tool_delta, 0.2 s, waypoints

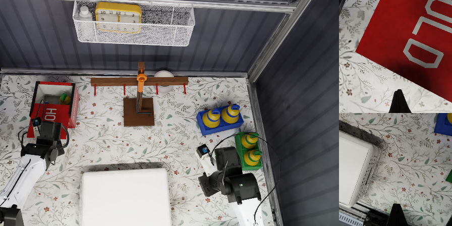R 240 986 234, -17 94 29, 88 1 47, 0. L -323 1111 358, -30 88 37, 89 12 45, 0. Camera 1205, 11 90 43, 99 -12 0

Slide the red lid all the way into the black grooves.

R500500500 L528510508503499500500
